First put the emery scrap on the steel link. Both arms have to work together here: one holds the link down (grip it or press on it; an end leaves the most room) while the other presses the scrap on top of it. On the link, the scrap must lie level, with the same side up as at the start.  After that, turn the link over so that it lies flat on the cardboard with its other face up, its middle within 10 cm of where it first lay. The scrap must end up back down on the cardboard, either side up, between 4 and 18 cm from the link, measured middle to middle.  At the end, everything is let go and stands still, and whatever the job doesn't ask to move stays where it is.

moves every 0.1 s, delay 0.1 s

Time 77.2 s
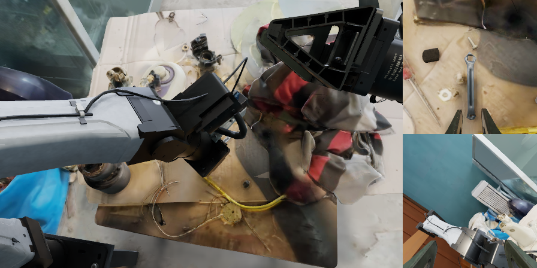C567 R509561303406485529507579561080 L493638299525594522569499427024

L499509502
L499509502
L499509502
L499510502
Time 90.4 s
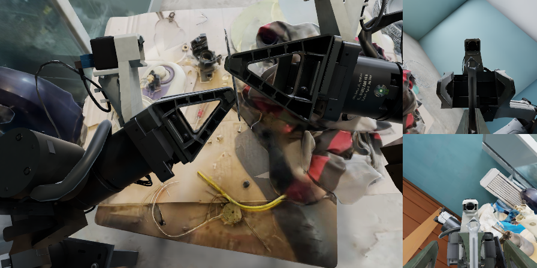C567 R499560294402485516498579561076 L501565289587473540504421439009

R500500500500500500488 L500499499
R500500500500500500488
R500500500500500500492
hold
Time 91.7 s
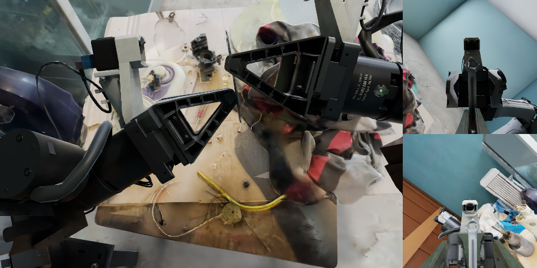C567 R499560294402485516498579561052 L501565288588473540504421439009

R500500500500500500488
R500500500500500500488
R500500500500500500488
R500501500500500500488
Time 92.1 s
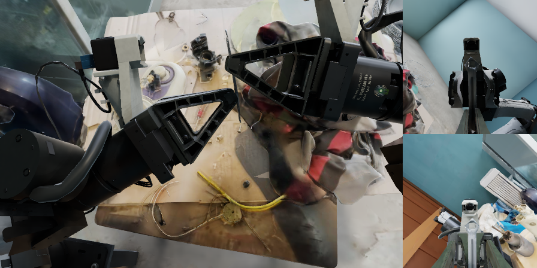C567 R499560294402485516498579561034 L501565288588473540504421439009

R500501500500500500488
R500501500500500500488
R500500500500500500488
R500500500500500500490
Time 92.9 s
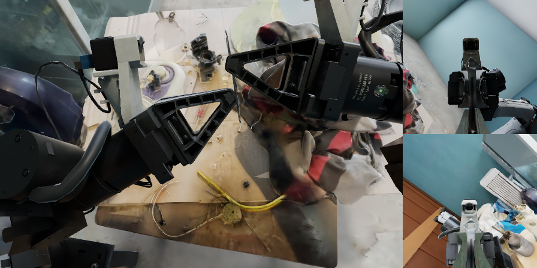C567 R499560294402485516498579561009 L501565288588473540503421439009

R500500500500500500504
hold
hold
hold
L500500501500500500537
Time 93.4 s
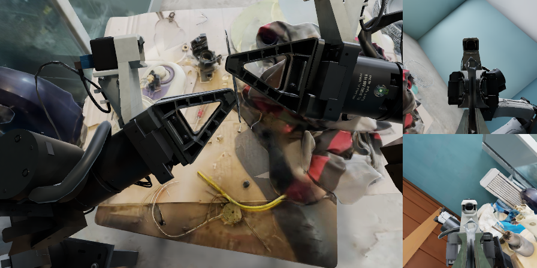C567 R499560294402485516498579561009 L501565288588473540503421439009

L500499501500500500537
L500499501500500500521
hold
hold
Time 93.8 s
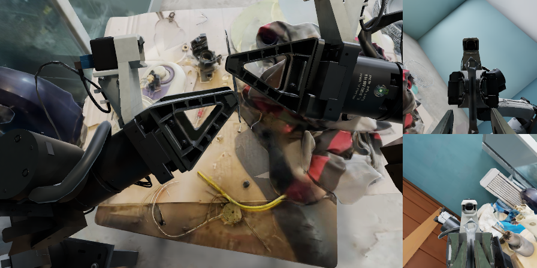C567 R499560294402485516498579561009 L501565288588473540503421439044

hold
L486497499500501502500
L471495498500500503500
L458487497502500502500
L470491497
R507514500501500495500 L477492502502500508500
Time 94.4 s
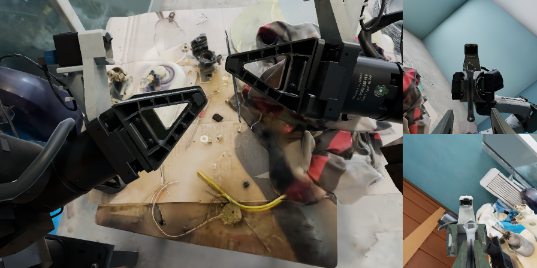C567 R499560294402485516498579561009 L492562288588475541507421439044

R513528501503499489500 L478494507501499518500
R510533499506498483500 L474479510504498520500
R507530496511497480500 L471455507511500516500
R502520493518495480500 L473455506513501517500
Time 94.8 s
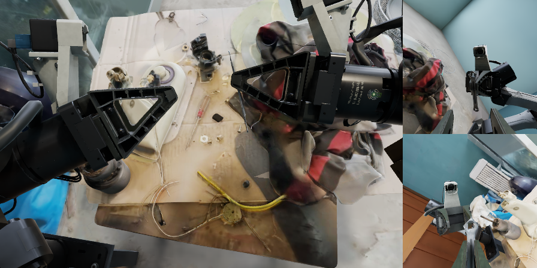C567 R500572295401502516510585552009 L483566292589500545528421446044

R501511495524494481500 L475463506512501520500
R499510496526493480500 L476468507511501522500
R499514499525494479500 L477469510512501523500
R497517501524494479500 L477470512512502523500
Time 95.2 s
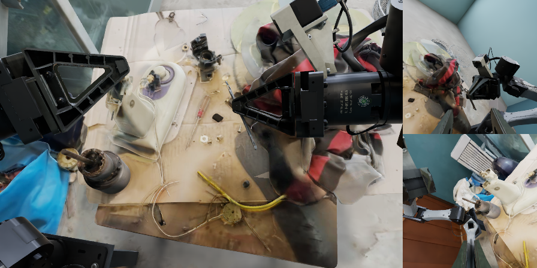C567 R501581293404526510527578557009 L473557294585521548548431446044

R497524505522495478500 L476471513513502524500
R497529506519495477500 L476472514513502524500
R498530507518495476500 L475473516513502525500
R498528507516496476500 L480493514512502520500
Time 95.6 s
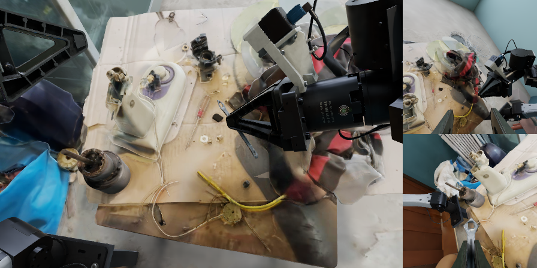C567 R499589291412547508539562568009 L464552297575543550565447446044

R499527507515496477500 L485514513512502516500
R500521507513497482500 L489523508508501512500
R501524508511497481500 L492520508505500509500
R500528507510497479500 L494508508504499505500
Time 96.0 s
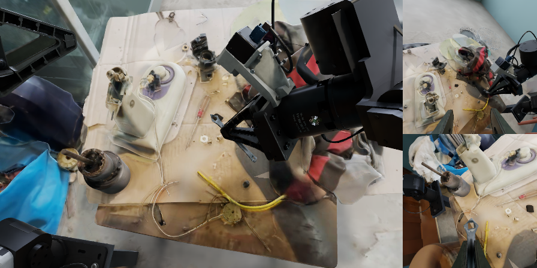C567 R498597291424564509547545576009 L460555300570550551571460442044

R497535507510497476500 L495503506504499503500
R497539507510497475500 L496502505503499502500
R496542510510498475500 L496503505502499502500
R495543512510498476500 L497503505
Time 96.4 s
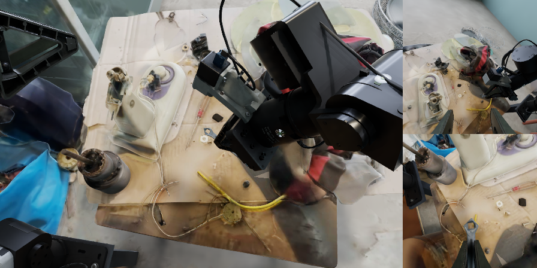C567 R495607291440579511552528580009 L460555300569551552571463441044

R497534512508499481500 L497503505
R497534512507499482500 L497503505
R495535513507499483500 L497503505
R493538512507498483500 L497503505
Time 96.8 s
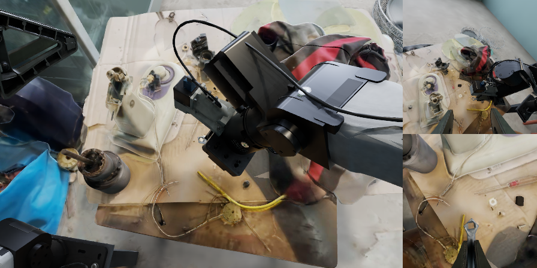C567 R492619294457589515555513583009 L460555301569551552572463441044

R496539509505498487500 L498503505
R499533509505499492500 L498503505
R501525508504500495500 L498503504
R504524503502499496500 L498502503
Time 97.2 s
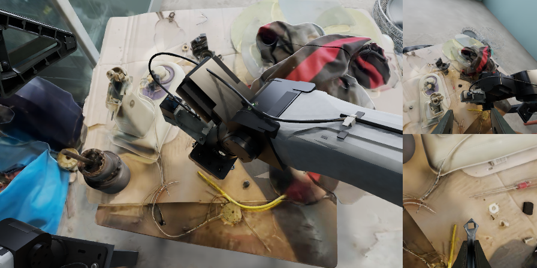C567 R489630296466592518554504584009 L460555301569550552572464440044

R506526499501499496500 L498502503
R508527496500499496500 L498502503
R510528493498499495500 L498502503
R510526492498499495500 L498502504
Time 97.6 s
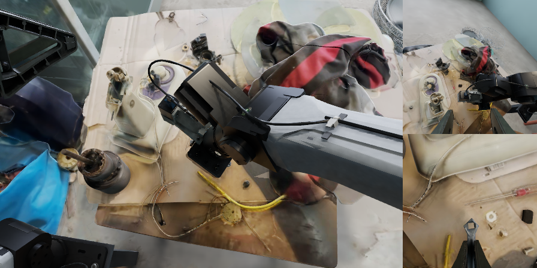C567 R488633298466592521555502584009 L460556301569551552572464440044

R510522493498499496500 L498502503
R510522493498499496500 L499502502
R509523494498499496500 L499502502
R510524493498499496500 L499501502
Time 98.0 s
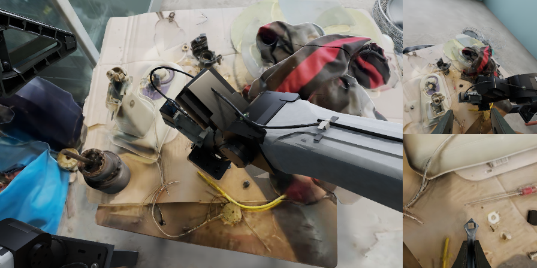C567 R488636298466592520554501584009 L459556301568551553572464441044

R511522493498499496500
R510518492498499496500
R510516493498499496500
R510515494498499496500
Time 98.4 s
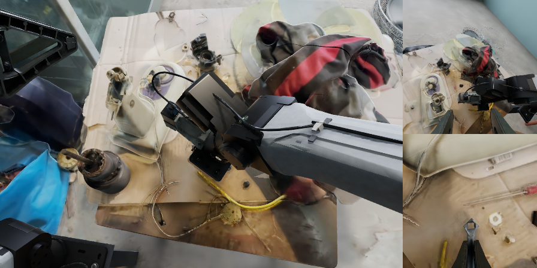C567 R488638298467592520555501584009 L459556301568551553572465441044

R510515494498499496500
R509515494499499496500
R509514494499499496500
R510514494499499496500
R509514493498499496500
R509514493498499496500
R509514493498499496500
R509514493498499496500
R509514493498499496500
R508513494499499497500
R506508496
R502503499
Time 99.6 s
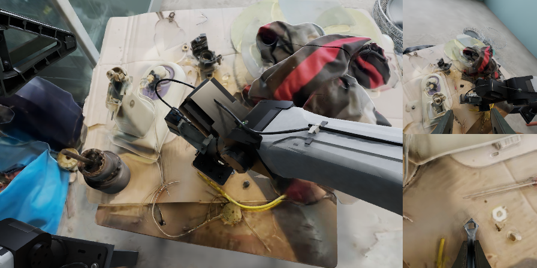C567 R490642296469593519554501584009 L459556301568551553573465441044

hold
hold
hold
R500500501500500500521
R501500500500500500521
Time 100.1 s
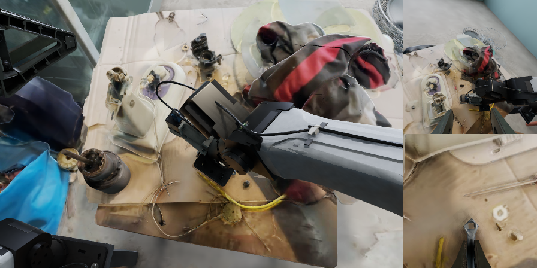C567 R490642296469593519554501584013 L459556301568551553573465441044

R500499500500500500513
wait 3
R496482505502500503500
R491465509505500505500
R497445508505500505500
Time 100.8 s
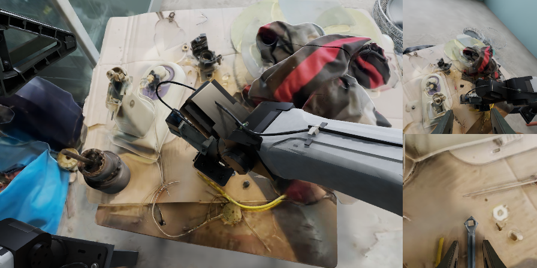C567 R491642296470594518554501584030 L459556301568551553573465441044

R500426510506501506500
R512417510506502507500
R522420509506503506500
R534428508504505505500
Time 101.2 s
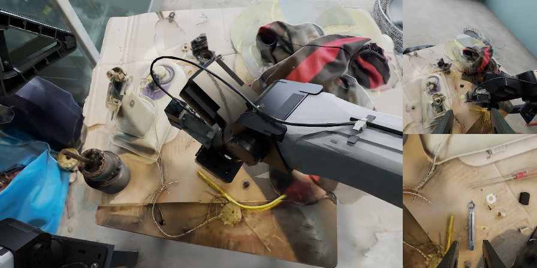C567 R495627294471594518554501584030 L459556301568551553573465441044

R536432507504505504500
R536433505504504504500
R536432504504503505500
R529448504504502506500
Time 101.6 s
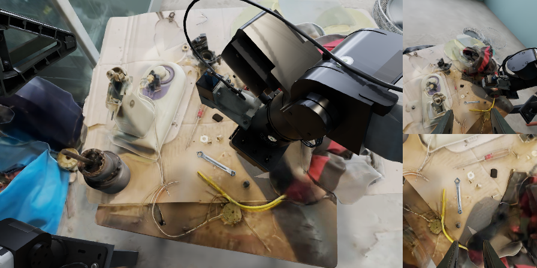C567 R509610293475595518559500581030 L459556301568551553573465441044

R520465503505501506500
R514480500503500505500
R513486497501499504500
R513490496500500503500
